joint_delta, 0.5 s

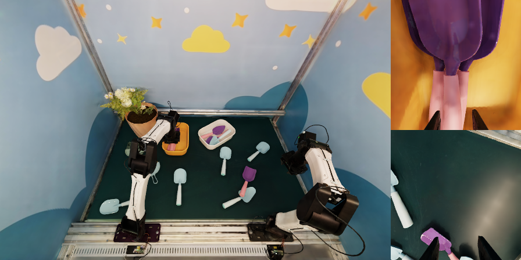R joints -23 83 71 -66 -1 46, 263 -422 146, 17 -7 -98, -93 -35 -14, 44. L joints -14 132 115 -62 -1 -16, 479 185 55, 18 -3 -98, 1 -100 3, 33. Camera -116 70 872, 65 -3 -76, 0 -100 3

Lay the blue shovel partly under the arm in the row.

R500500500500500500499 L501505595405498477511
